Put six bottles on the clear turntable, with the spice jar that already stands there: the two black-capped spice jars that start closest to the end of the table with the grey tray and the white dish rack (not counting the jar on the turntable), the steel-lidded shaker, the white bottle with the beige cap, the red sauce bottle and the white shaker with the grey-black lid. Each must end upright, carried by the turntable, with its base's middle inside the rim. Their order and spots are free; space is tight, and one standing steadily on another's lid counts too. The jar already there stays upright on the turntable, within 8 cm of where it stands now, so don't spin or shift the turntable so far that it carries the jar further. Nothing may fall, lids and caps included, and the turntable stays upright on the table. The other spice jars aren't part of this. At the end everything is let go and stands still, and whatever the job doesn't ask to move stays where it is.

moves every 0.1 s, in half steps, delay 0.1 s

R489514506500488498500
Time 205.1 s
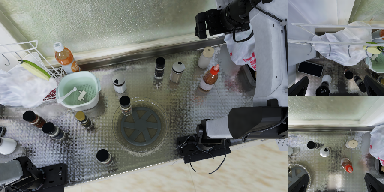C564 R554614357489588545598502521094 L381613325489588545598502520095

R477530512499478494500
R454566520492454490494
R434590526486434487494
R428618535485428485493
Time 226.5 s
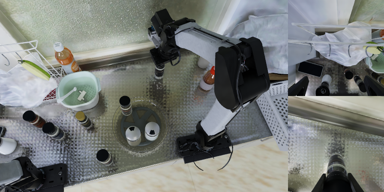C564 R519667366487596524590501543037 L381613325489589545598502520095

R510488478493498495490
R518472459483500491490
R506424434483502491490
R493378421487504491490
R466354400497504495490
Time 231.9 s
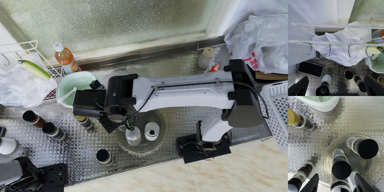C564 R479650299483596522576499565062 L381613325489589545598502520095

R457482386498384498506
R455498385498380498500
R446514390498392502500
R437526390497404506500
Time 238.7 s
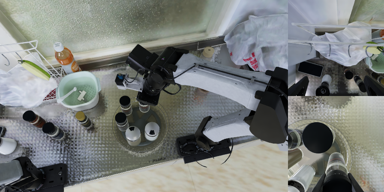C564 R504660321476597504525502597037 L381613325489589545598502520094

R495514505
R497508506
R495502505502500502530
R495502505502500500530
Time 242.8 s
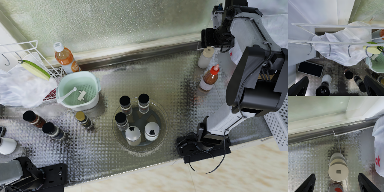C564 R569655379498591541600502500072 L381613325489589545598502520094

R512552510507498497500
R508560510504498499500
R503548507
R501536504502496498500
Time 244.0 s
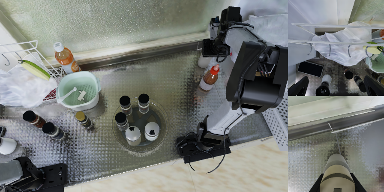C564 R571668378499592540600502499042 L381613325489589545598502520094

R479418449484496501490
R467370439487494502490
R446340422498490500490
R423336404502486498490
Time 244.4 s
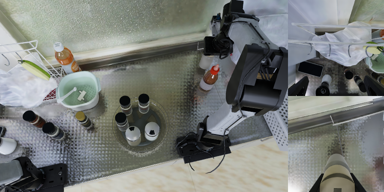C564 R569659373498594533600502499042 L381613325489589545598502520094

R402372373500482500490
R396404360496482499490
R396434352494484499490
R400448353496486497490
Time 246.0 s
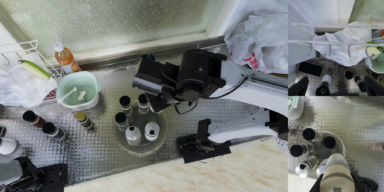C564 R513635310483593533589500546042 L381613325489589545598502520094

R507490505507502503490
R507490505508502501490
R507492503506502501490
R506494503
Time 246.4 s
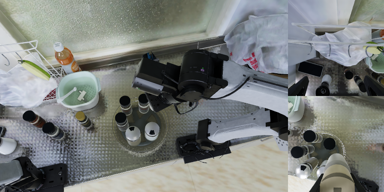C564 R513634311482592535589500546042 L381613325489589545598502520094

R504498501
R504498501
hold
hold
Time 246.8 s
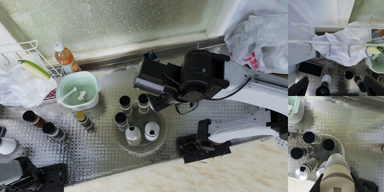C564 R513634311482591537589500545042 L381613325489589545598502520094

hold
hold
hold
hold
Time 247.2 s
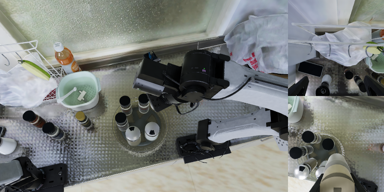C564 R514634311482591536589499545042 L381613325489589545598502520094

hold
R491514494501500506490
R482532486502502511490
R480568488502500513490
R477596494502500511490
R482604501500502508490
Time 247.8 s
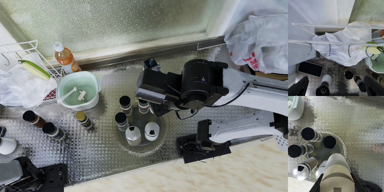C564 R514641309481591536589501546042 L381613325489589545598502520094

R481600503501502506490
R482578501501502506490
R485562501501500506490
R490544500501500506490
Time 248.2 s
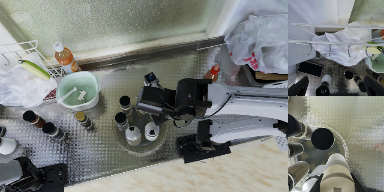C564 R515656309483592536589499546042 L381613325489589545598502520094

R496536499502500502490
R496522499
R494514501
R494508501500500502528
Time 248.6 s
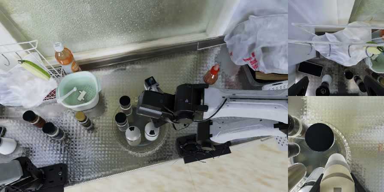C564 R515661309482592536589499546042 L381613325489589545598502520094

R496510501500500502528
R498510500500500500526
R500510500
R502510498
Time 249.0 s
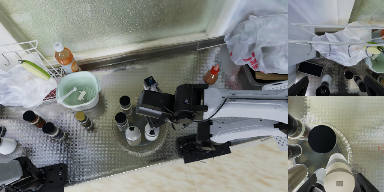C564 R514661309481591536589500546069 L381613325489589545598502520094

R502508498
R502504500
R513482496500498492500
R523458494497496485500
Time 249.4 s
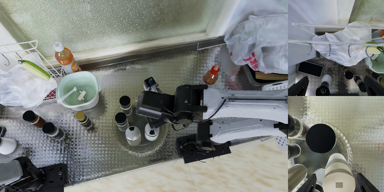C564 R514662309482591536589500546069 L381613325489589545598502520094

R538420503497492485500
R544392513496486489500
R576398541495492495500
R601412558492496500500
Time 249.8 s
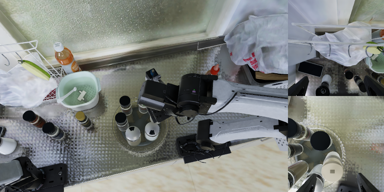C564 R517650312483591537589498546069 L381613325489589545598502520094

R614436566494500501500
R602448564496496501500
R593458567500492502496
R591462576502492502500
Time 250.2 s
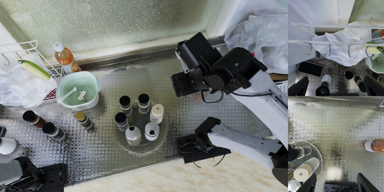C564 R537639326488591540596500529069 L381613325489589545598502520094

R603462589504496503495
R612458605507500503500
R604466605509500504500
R593476599514500503500
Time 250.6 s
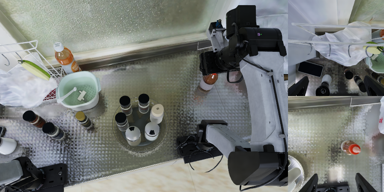C564 R560636340497593538599499511064 L381613325489589545598502520094

R549506562509494504500
R517524530509494506500
R493518513509492506500
R489512506507492507500
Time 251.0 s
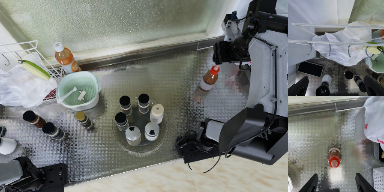C564 R570639348498593537600499508064 L381613325489589545598502520094

R490490510509494506500
R490486510509494506500
R488486508509494506500
R488488508507494505500
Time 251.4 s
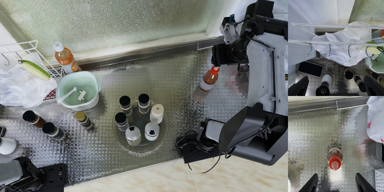C564 R570641349498593537600499509064 L381613325489589545598502520094

R491488506507496505500
R493492505506498503500
R497494504
R500494502
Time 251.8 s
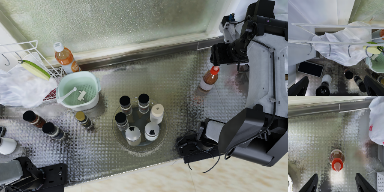C564 R569640349495592539599501510064 L381613325489589545598502520094

hold
hold
hold
R509512508502500498500
R517526516509498496500
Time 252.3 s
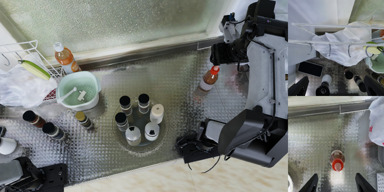C564 R569640350495591540599501511064 L381613325489589545598502520094

R515558515507500497495
R506586509504500499495
R499584504500498500500
R500570502
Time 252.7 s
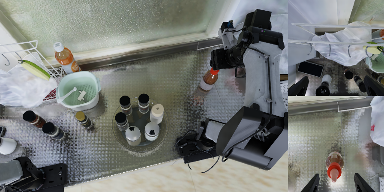C564 R571649350495591541599501510059 L381613325489589545598502520094

R500548502502498500500
R496542497500500500500
R498526498
R498518498
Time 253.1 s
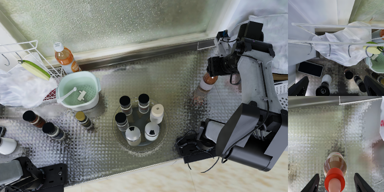C564 R570657350495591540599501511059 L381613325489589545598502520094

R498510498
R497510495
R497510495498500502460
R497508495496500501460
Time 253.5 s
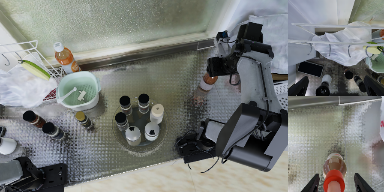C564 R571657350495591541599501511050 L381613325489589545598502520094

R497508495496500501460
R499508496496500499471
R499506496496500499471
R499508496496500499471
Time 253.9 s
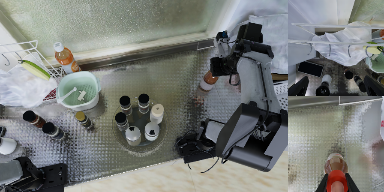C564 R570657350495591541599501511029 L381613325489589545598502520094

R494492478489502502490
R489476463481504504490
R473430448481502504490
R458384445483500503490
R431360446494494501490
R412362436500492498490
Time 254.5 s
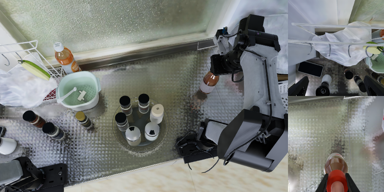C564 R566647345493594534599503512029 L381613325489589545598502520094

R391390418500486498490
R386410413498484498490
R384428417500482500490
R386436425502482500490
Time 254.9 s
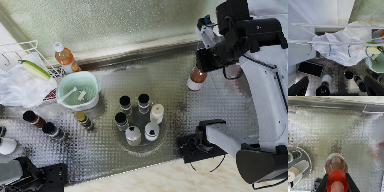C564 R546629335487593536595501532029 L381613325489589545598502520094

R381444429504480501490
R374446433506478501490
R364452435507476503490
R353460437509476506490
